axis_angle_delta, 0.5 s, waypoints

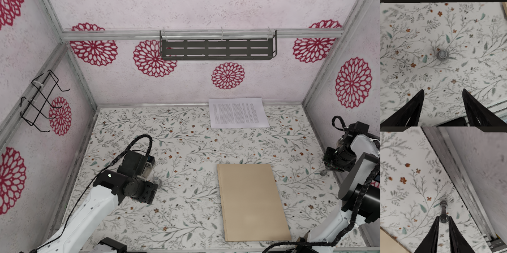R 327 -512 68, 16 -10 -98, -53 -85 0, 18. L 215 221 116, 34 -13 -93, -37 -93 0, 70. Camera -123 56 882, 64 0 -77, -1 -100 -1

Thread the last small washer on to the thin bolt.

right position: 0.2 -0.1 -1.5; rotation: 0.58 0.81 0.00 1.3; gripper: 3.2
left position: 0.0 0.0 0.0; rotation: -0.31 -0.91 -0.29 0.1; gripper: 7.0
